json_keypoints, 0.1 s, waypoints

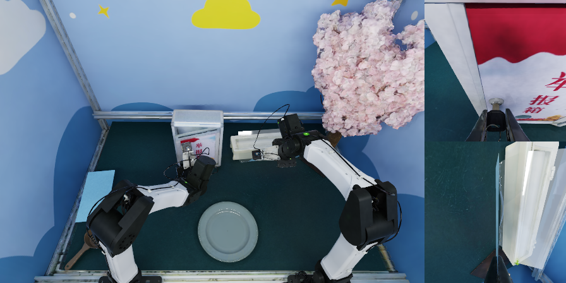R 415 -210 166, 46 4 -89, 88 8 46, 1. L 418 140 138, 88 28 -38, 30 -95 0, 20. Camera -125 56 895, 64 -2 -76, -1 -100 1
{"right": {"points": [359.9, -214.7, 272.2, 405.5, -211.0, 160.8, 424.1, -209.3, 170.4]}, "left": {"points": [312.0, 106.4, 183.1, 424.0, 120.5, 137.9, 411.9, 159.2, 138.1]}}

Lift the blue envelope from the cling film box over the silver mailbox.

{"right": {"points": [360.1, -214.9, 271.8, 405.7, -210.4, 160.4, 423.4, -208.8, 169.6]}, "left": {"points": [311.7, 106.9, 183.3, 420.8, 130.3, 138.0, 414.8, 149.4, 138.0]}}
